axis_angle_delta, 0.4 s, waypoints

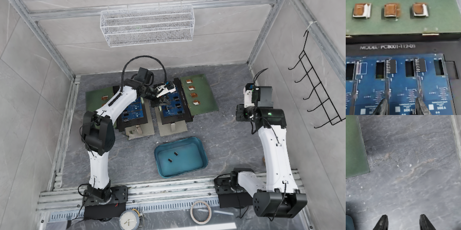R 268 -336 244, 55 -6 -83, -10 -99 1, 32. L 412 -14 151, 6 -70 -71, -99 -10 2, 31. Camera -112 -12 973, 47 -2 -88, -8 -100 -1

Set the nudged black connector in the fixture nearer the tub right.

right position: 0.0 0.0 0.0; gripper: 3.3
left position: -2.3 1.8 0.2; rotation: -0.11 -0.74 -0.66 0.9; gripper: 3.1
